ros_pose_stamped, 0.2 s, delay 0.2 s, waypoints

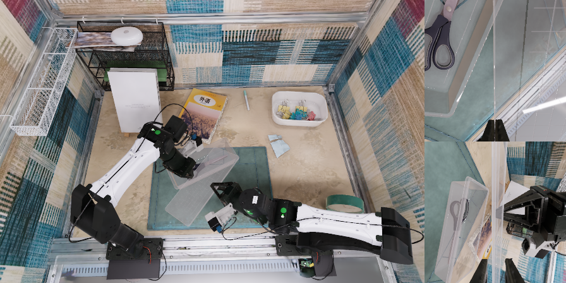R 159 9 205, 55 73 -41, 25 33 91, 16. L 222 97 170, -16 -39 -91, -55 -73 41, 1. Camera -87 11 997, 47 1 -88, -2 -100 -2
right_pose: {position: {x: 0.1586, y: 0.0086, z: 0.2051}, orientation: {x: 0.268, y: 0.796, z: 0.515, w: 0.173}}
right_gripper: {position: 0.0160}
left_pose: {position: {x: 0.2220, y: 0.0968, z: 0.1699}, orientation: {x: 0.930, y: -0.297, z: -0.016, w: 0.215}}
left_gripper: {position: 0.0013}

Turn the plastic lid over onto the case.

right_pose: {position: {x: 0.1584, y: 0.0085, z: 0.2042}, orientation: {x: 0.267, y: 0.794, z: 0.517, w: 0.176}}
right_gripper: {position: 0.0000}
left_pose: {position: {x: 0.2219, y: 0.0973, z: 0.1692}, orientation: {x: 0.929, y: -0.303, z: -0.013, w: 0.212}}
left_gripper: {position: 0.0409}
